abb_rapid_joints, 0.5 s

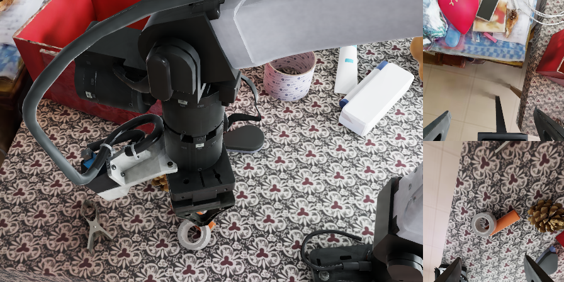R joints 69 86 62 -66 -2 -29, 84 -72 90, -4 3 -100, 99 15 -3, 65. L joints 12 76 98 -84 5 11, 270 356 302, 48 1 -88, 1 -100 -1, 92. Camera -170 -71 555, 58 -5 -82, -9 -100 0
T_ROB_R: MoveAbsJ [68.7,86.0,62.0,-65.5,-2.0,-29.3], vmax, fine, tool0;
T_ROB_R: g_MoveTo 64.7;
T_ROB_L: MoveAbsJ [12.2,76.1,97.7,-84.2,5.3,11.2], vmax, fine, tool0;
T_ROB_L: g_MoveTo 91.8;

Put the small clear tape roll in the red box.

T_ROB_R: MoveAbsJ [74.6,88.2,58.5,-61.4,0.6,-52.7], vmax, fine, tool0;
T_ROB_R: g_MoveTo 65.0;
